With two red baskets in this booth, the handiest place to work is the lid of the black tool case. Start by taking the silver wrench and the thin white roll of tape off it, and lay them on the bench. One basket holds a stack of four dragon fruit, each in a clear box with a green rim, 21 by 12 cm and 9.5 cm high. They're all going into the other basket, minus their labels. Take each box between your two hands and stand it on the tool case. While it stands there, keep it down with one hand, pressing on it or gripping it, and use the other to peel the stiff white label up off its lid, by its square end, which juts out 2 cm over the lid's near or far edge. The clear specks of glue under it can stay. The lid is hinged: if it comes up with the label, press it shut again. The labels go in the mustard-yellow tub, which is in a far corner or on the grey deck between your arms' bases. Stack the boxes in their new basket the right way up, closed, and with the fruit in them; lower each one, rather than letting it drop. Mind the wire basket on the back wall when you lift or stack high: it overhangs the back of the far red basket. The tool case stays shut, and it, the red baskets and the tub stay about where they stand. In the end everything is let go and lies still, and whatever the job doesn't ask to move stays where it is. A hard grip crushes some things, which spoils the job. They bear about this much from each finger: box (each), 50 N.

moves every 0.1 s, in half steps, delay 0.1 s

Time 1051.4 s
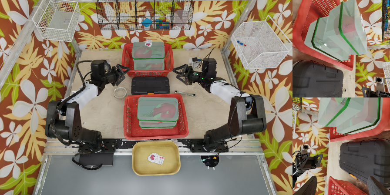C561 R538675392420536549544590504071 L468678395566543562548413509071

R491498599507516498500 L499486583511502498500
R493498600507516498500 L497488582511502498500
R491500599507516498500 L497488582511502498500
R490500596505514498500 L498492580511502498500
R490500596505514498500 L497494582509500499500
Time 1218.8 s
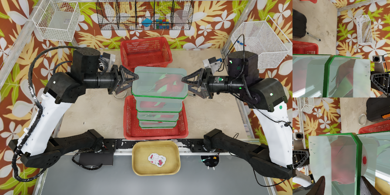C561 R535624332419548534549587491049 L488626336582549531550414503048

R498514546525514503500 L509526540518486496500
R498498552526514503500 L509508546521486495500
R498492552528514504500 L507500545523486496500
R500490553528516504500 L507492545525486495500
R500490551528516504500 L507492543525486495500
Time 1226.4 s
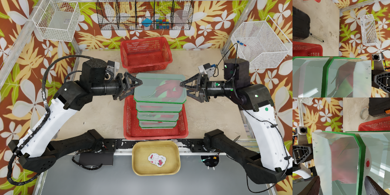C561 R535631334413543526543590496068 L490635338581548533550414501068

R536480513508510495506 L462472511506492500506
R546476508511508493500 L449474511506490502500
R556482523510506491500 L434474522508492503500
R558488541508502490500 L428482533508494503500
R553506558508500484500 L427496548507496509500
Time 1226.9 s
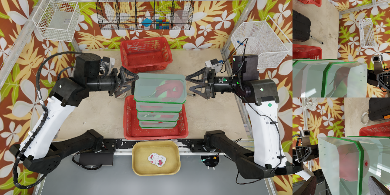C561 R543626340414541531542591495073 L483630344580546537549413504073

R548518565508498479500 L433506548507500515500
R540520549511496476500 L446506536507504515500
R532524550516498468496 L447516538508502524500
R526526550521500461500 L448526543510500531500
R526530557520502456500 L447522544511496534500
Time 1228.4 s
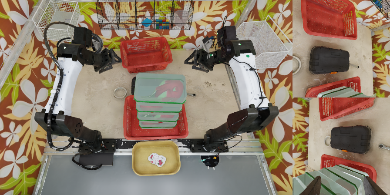C561 R548646379441573534579561507060 L460645380550575543582443504065

R531542601527512450500 L445540573513482545495
R529540600527510450500 L451540574515484546495
R526538601527510450495 L457542576515484546495
R524538603526512452495 L459544576515484546500
R522538602527512455500 L461548577515482546500
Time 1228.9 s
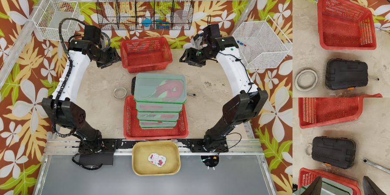C561 R546658394456581539590543511055 L458655392533582547591460506056

R520538601527512455500 L464550574513482545500
R518534601527512457500 L467554573513482545500
R517532602527510457500 L468558569511482545500
R516532602527510457495 L468560569511480545495
R518532601527512457495 L467560567511480545495
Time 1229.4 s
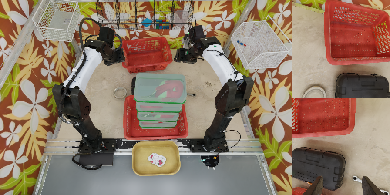C561 R542670408470585544595526514053 L460667405516585551597477508054

R516532600526512458500 L467558567510480542495
R519532599525512460500 L463556565511480538500
R520532595524512464500 L460550562511482534500
R524524584523512468500 L458534555512484530500
R527520572521510472500 L459526549512486526500
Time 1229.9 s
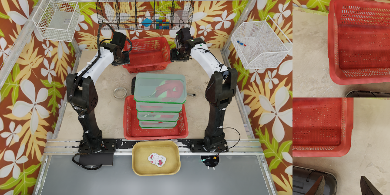C561 R539682422483586548598512514051 L461681415501585552599492512050

R528514564519510477500 L459520542511488521500
R528508557518510479500 L461516537510490519500
R526502550518510481500 L461510530508490518500
R528502545515510482500 L459510525506490517500
R528498540514510484500 L457510523505490515500
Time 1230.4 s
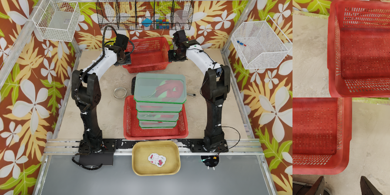C561 R538688427486585551599508514051 L461686420498584554599495512050

R528498540514510484500 L458506521505490515500
R528498538513510483500 L459506519505490515500
R530498539513510483500 L457506518505490515500
R530500539513508483500 L457508518503490514500
R532498535513508483500 L456506516503488514500
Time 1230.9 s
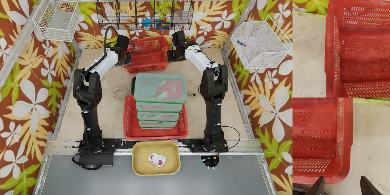C561 R538691430486585551599507515051 L461688422498583555599495511050

R533492531512510485500 L455504513503488514500
R535488528512510485500 L455496513503488514500
R535484528512510485500 L453492510503488514500
R535484528512510485500 L453492510503488514500
R535484528512510485500 L453492510503488514500
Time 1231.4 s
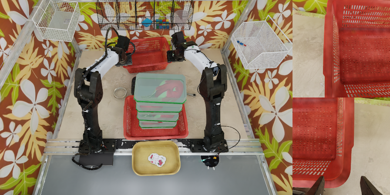C561 R538692431486585552599507515051 L461690423497584555599496512050

R530488522509510486500 L459492508504490512500
R525496513507508488500 L471494504502494511500
R523500508503508491500 L485498501502496507500
R515502506503506492500 L494498498
R510502502
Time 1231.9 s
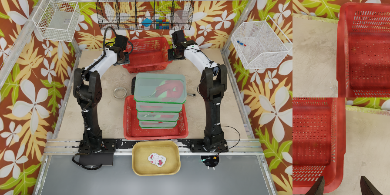C561 R541690433493583556599501512051 L456689424490582556599501516050

R504502500
hold
R499502497 L503500497
R497504497 L503500497
R497504497 L503500497
R497502497
R499504497
R499504497
R499504497
R499504497
R499502497
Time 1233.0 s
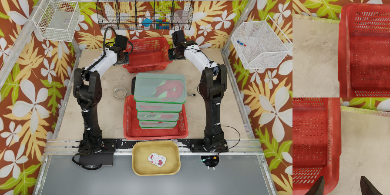C561 R541690434495582556599499511051 L455689424489582556599501517050

hold
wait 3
R485508507499494504500 L510510502498502499500
R472518513499488504500 L520522503496504499500
R473528522499490504500 L517534513
R479530528499492502500 L514544520
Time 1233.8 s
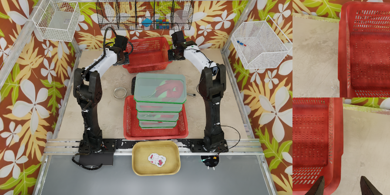C561 R540694434493584554599500513051 L456689424490582556599501516050

R486524531 L509554527
R487518534506496502500 L507556533
R491512531506498502495 L503544531
R491508529506498500495 L503534531
R494502521504498500493 L505520527503502499495
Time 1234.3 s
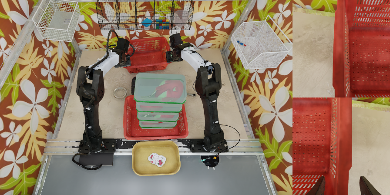C561 R538701438491584554599501515046 L457698426490584553599502516050

R497498514504498500495 L504512523503502499495
R497494509 L501508520503502499494
R497494508 L501506520
R497494508 L499506519
R497494508 L499506519
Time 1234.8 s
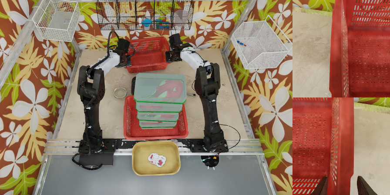C561 R537701439491584554599501515042 L458698428491584554599501515043

R497494508 L499506515
R498494506 L499506508
R499496504502500501495 L499504502499500502495
R499498502500500500495 L499500502502500501495
R499498502500500500492 L500498500502500501492
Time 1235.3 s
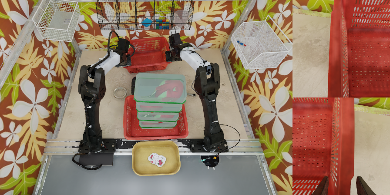C561 R537700440491583555599501516037 L457699429491583554599501515039

R500500500500500500492 L500498500500500500492
R501502496498500499492 L499500497499500502492
R501504496498500499492 L499502497499500502492
R501504496498500499492 L499502497499500502492
R501504496498500499492 L499502497499500502492
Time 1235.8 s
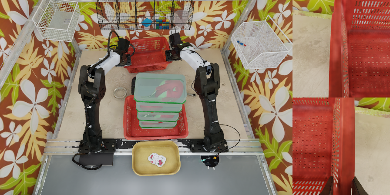C561 R538700441491583556599501515023 L457699430491583555599501515025

R501504496498500499492 L501502496498500499492
R500504496498500499492 L503502497498500499492
R498504495498500499495 L503500497498500499492
R498504495498498499495 L503500497498500499495
R498504495498498499506 L503500499500500500495
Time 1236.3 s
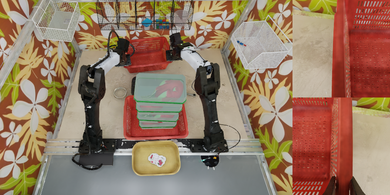C561 R538700441491583556599501515021 L457699430490583555599501515020

R499498491 L501496498500502500506
R500494487498502499500 L500490496
R500492477498504499500 L498490493500506500500
R500490466498506499500 L499488491500510500500
R499492451498510499500 L499488487500514500500
R500492442496512499500 L499488485499516502500
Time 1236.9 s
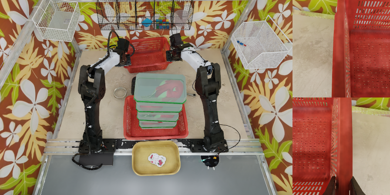C561 R538700439492582557599502512020 L457699430491583555599501514020

R498492452496508499500 L497488484499514502500
R497492456496506499500 L497488484499512502500
R496492458496506499500 L498488482499512502500
R497492456496506499500 L499488480499514502500
R497492463496504499500 L498488482499512502500
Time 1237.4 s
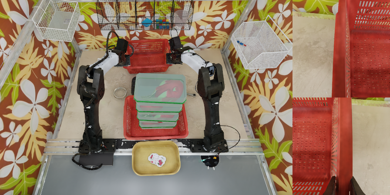C561 R538700433495582557600502506020 L457699429494583555600501509019

R498492465 L500490483499510502500
R497494467496502499500 L499490485499510502500
R497496463497504497500 L500492483499512502500
R496500464495502496500 L500496483499510502500
R497504467495502496500 L500500483499510502500
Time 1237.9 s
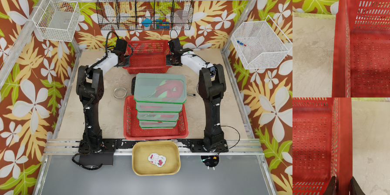C561 R538700430496582557600503502020 L457699429496583556600501506019

R497502473 L500500483499508502500
R496502475 L500500483499508502500
R498502476495498496500 L500500483497508501500
R496502475495498496500 L500500483497508501500
R496502475495498496500 L500500483497506501500
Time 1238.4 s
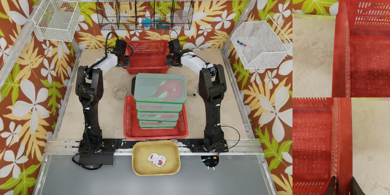C561 R538700430497582558600503502020 L457699429496582557600501505019

R497502480495498496500 L500500483497506501500
R497502484494498498500 L499500485495506502500
R500502487494498498500 L500500489495504502500
R502502490494496498500 L501500492
R500502494 L501500492
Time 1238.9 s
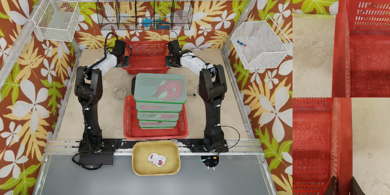C561 R538700428498582557600502501020 L456699428497582557600501504019

R500502494 L500498494
R501500496 L500498496
hold
hold
hold
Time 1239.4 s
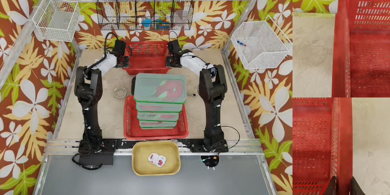C561 R538700427498583556600502501020 L456699427497583556600501503019

hold
hold
hold
hold
R500500504 L499498504
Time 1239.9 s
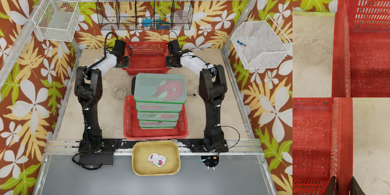C561 R538700427498583556600501502020 L456699427497584555600501503019

R500502504502500501514 L500500504502500501514
R500502504502500501509 L500500504502500501511
R502498507505506504521 L500496504505496498522
R502492511509510505514 L501490509508492495515
R502478505509512505511 L502478501508492495511
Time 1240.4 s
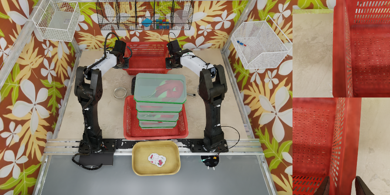C561 R538702425497585552600499508045 L456700425497585553600504499045

R501462496509512505500 L503466492508492495500
R503440482509512505500 L503446480507492492500
R504416467509510505500 L505428470509492493500
R518394458511510506500 L500416460507492492500
R534380455514512507500 L493414450507492494500
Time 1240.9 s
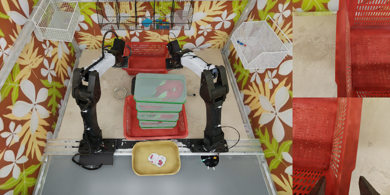C561 R538696419497586550600498509047 L456691421498584554600504498047

R560390458512514507500 L473422447504492495500
R580404463511512506500 L458432446502490494500
R584426474509512505500 L451446454500492496500
R578442480507510505500 L449458464500490496500
R554452486507506505500 L457470473500492496500
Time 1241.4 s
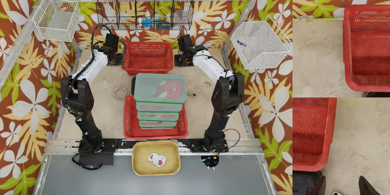C561 R551680410499585552600499505047 L449676411497583555600504499047

R540458491509504505500 L470478478500492496500
R520464497509504505500 L481488487502494494500
R520466499511506506500 L484488492502492494500
R521464501511506506500 L485488494504492495500
R525462503512508507500 L484484496505492493500
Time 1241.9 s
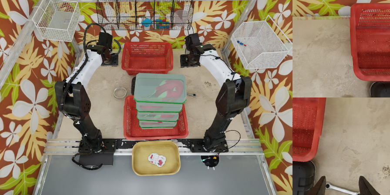C561 R556678407498586550600498507047 L445674408497585553600504498047

R524460505512508507500 L484480496507492494500
R520460503512508507500 L484480498507492494500
R519462505512508507500 L485482499507492494500
R519462505512508507500 L485484499505492493500
R517464506512508507500 L489486500507490494500
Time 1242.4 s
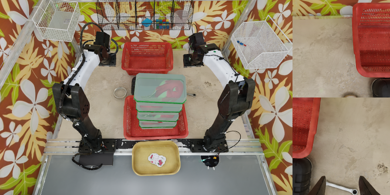C561 R559676406498586550600498506047 L443672406497585553600504498047

R512468509512508507500 L492486504507490494500
R509470510512508507500 L495486507507490494500
R507472511512508507500 L495490507507490494500
R506472513513508505500 L495488509507492494500
R506472513515508506500 L497488509508490495500
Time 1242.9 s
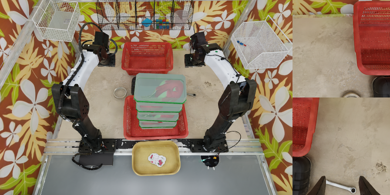C561 R560675405498586550600498506047 L443672405497585552600504498047

R506474513513508505500 L497488509508492495500
R504480512511506506500 L497490509508492495500
R501488513507504505500 L497494508506494496500
R498496510 L499500504
R498498506 L499504502
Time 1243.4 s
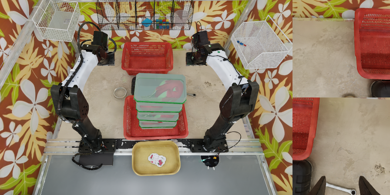C561 R561672406498584555600500503047 L442669406498583556600502502047

R497500503 L500506500
L500506500
hold
hold
hold
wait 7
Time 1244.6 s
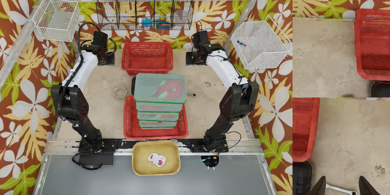C561 R561671407498583555600501503047 L442670406498583556600501502047

hold
hold
hold
hold
hold
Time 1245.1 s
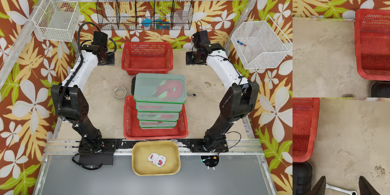C561 R561671407498583556600501503047 L442670406498583556600501502047

done
